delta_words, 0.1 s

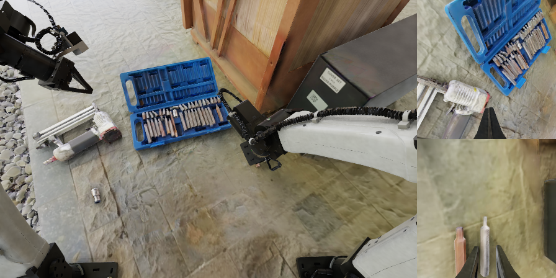R 168 539 277, 24 90 37, 89 -36 28, 20. L -323 397 385, 53 84 15, 81 -45 -38, 0. Camera 561, 1 86 50, 100 -1 0

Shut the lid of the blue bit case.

R left 9 up 38 away 1 tipleft 2 close 4 L right 1 down 6 away 38 tipnear 2 ccw 8 tipright 9
